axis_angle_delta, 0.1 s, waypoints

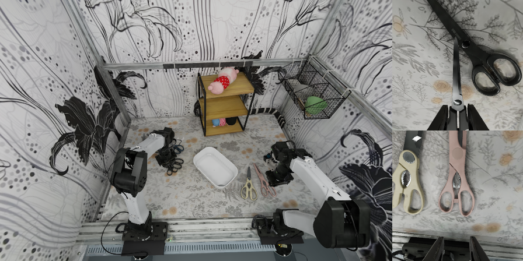R 168 -312 105, -4 -4 -100, 19 -98 3, 33. L 309 221 64, -5 -2 -100, 52 -86 -1, 22. Camera -128 55 874, 65 0 -76, -2 -100 -3

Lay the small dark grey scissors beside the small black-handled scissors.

right position: 0.0 0.0 -0.1; rotation: 0.77 0.64 -0.10 0.4; gripper: 3.3
left position: 1.2 3.3 0.2; rotation: -0.48 -0.85 0.19 3.2; gripper: 0.0
